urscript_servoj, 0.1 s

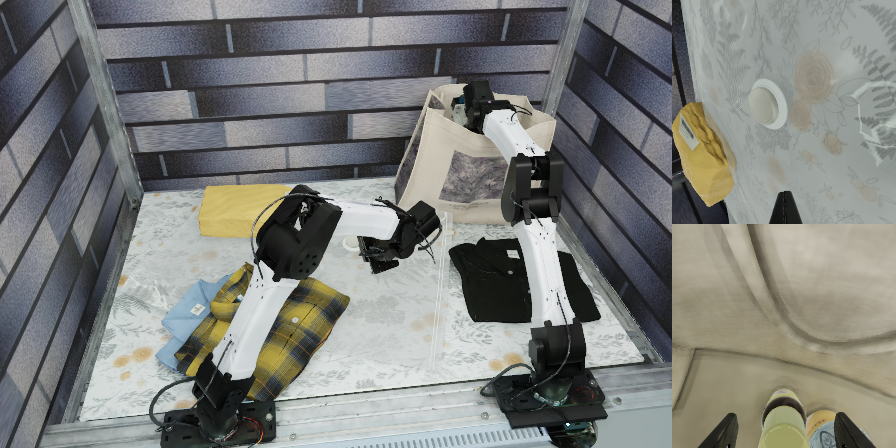R joints 0 143 144 -51 -2 -3, 631 -294 155, 64 5 -77, 7 -100 0, 57. L joints -56 126 95 -44 -46 21, 363 -11 70, 69 26 -68, -64 -22 -74, 0. Camera -498 152 874, 76 -9 -64, -11 -99 0
servoj([0.0087, 2.4927, 2.5119, -0.8947, -0.0371, -0.0553]) # right
rq_move(100) # right
servoj([-0.9728, 2.1985, 1.6574, -0.7730, -0.7950, 0.3633]) # left
rq_move(255) # left

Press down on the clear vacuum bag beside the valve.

servoj([0.0094, 2.4756, 2.4982, -0.8973, -0.0363, -0.0550]) # right
rq_move(98) # right
